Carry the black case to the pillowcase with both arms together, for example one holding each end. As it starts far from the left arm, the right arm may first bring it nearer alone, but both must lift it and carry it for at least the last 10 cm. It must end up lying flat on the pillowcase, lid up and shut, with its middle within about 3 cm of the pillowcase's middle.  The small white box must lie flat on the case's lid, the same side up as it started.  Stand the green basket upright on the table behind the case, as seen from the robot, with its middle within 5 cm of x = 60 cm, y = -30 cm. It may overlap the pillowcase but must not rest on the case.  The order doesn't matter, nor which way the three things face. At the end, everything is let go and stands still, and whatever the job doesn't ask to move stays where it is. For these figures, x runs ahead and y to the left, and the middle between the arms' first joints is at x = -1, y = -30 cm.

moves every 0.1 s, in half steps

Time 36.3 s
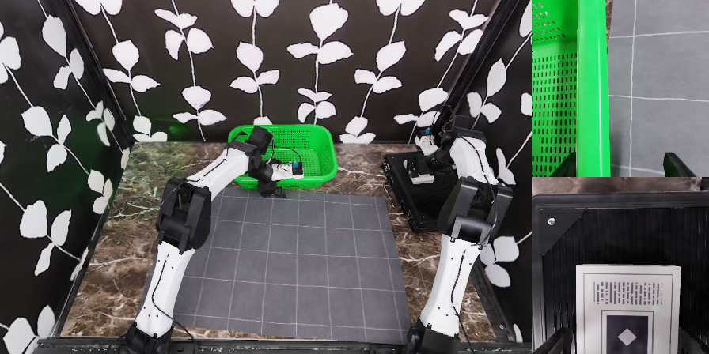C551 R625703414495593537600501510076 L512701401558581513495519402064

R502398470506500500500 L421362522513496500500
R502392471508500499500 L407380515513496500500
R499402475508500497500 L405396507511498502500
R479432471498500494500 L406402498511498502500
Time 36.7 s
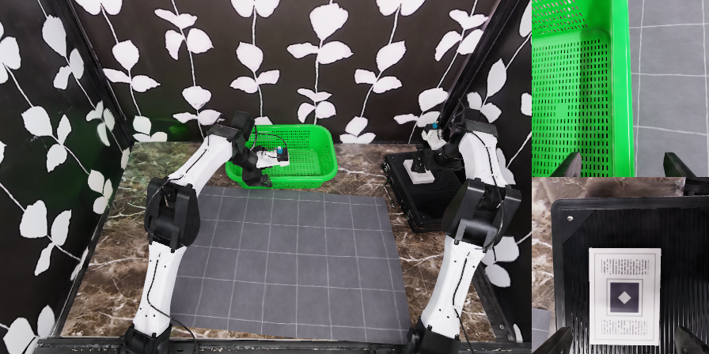C551 R626694411496592538600501509076 L502692403558581513497518402064

R459458470490500491500 L408408487512500504500
R458470473490502489500 L422414484512502504500
R447480472487502488500 L436428458508502510500
R449486470486504486500 L451446437503502514500
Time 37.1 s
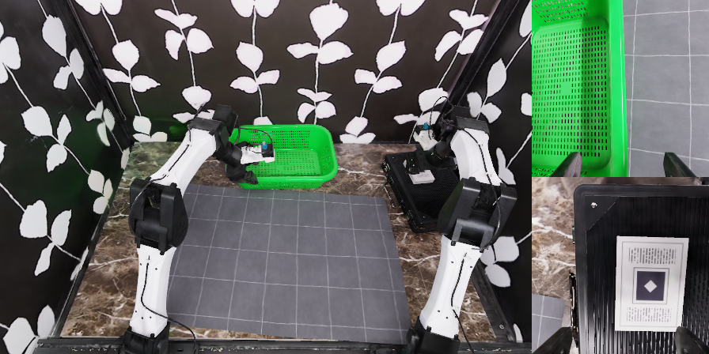C551 R619694408499595531599498511076 L491685399556582511496516401064

R455486470486506486500 L457458422500502517500
R457486469486508486500 L459460421501502521500
R457486471486508484500 L463460422503502525500
R456488467484508485500 L462466418503502525500
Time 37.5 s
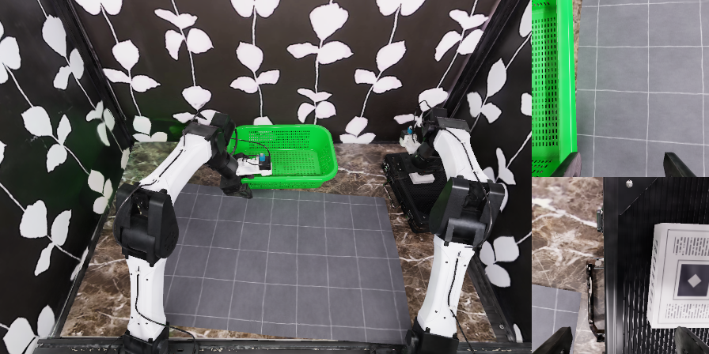C551 R611697405504597523599493512076 L488684385551586504493508401064

R471482472489508487500 L466468447506500521500
R477484472490508489500 L463470445504498522500
R482486473490510489500 L462472443504498522500
R478490474490508489500 L461476433502498523500
